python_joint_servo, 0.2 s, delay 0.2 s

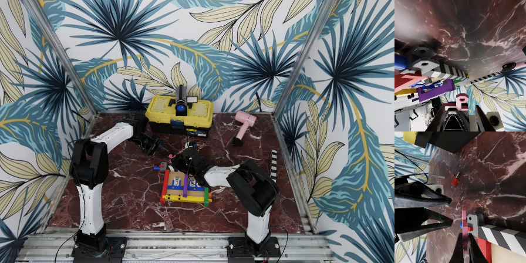R joints 42 106 50 25 -7 63, 349 38 90, 54 67 -51, -2 -60 -80, 4. L joints -14 123 96 -57 47 -72, 385 83 95, -13 -72 -68, 85 -44 30, 35. Camera -109 -63 898, 62 -1 -79, 0 -100 2
right.servo_j([0.730, 1.848, 0.880, 0.440, -0.126, 1.102])
right.gripper.move(0.004)
left.servo_j([-0.240, 2.155, 1.672, -0.987, 0.818, -1.262])
left.gripper.move(0.035)

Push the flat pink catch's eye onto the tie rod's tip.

right.servo_j([0.730, 1.848, 0.880, 0.440, -0.126, 1.100])
right.gripper.move(0.000)
left.servo_j([-0.210, 2.135, 1.727, -1.090, 0.831, -1.201])
left.gripper.move(0.034)
